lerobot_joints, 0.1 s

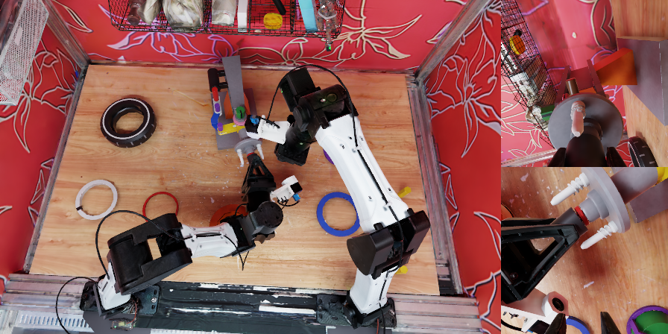R joints 27 113 119 -85 -12 -48, 346 -97 201, 6 25 -97, 97 -26 0, 27. L joints -64 120 60 52 -72 96, 343 -29 137, 99 14 -5, -8 24 -97, 28. Camera 24 -38 890, 38 2 -93, 5 -100 -1
{"right_j1.pos": 26.8, "right_j2.pos": 113.3, "right_j3.pos": 118.6, "right_j4.pos": -85.5, "right_j5.pos": -12.4, "right_j6.pos": -48.4, "right_grip.pos": 29, "left_j1.pos": -63.9, "left_j2.pos": 120.3, "left_j3.pos": 59.7, "left_j4.pos": 51.7, "left_j5.pos": -71.6, "left_j6.pos": 96.0, "left_grip.pos": 30}

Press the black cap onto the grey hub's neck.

{"right_j1.pos": 26.8, "right_j2.pos": 113.3, "right_j3.pos": 118.6, "right_j4.pos": -85.5, "right_j5.pos": -12.4, "right_j6.pos": -48.4, "right_grip.pos": 28, "left_j1.pos": -63.0, "left_j2.pos": 120.5, "left_j3.pos": 59.5, "left_j4.pos": 52.3, "left_j5.pos": -71.1, "left_j6.pos": 96.2, "left_grip.pos": 0}
